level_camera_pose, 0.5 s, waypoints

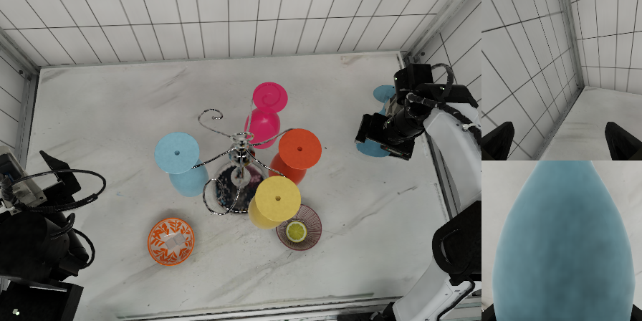R 346 709 283, -5 100 5, 93 7 -37, 80. L -350 477 140, -65 13 75, 75 27 60, 92. Camera 802, 2 95 32, 100 -2 0
R587677321495600505593507463080 L412619285435513575575527560092

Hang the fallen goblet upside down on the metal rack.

R566639324508581558596509475074
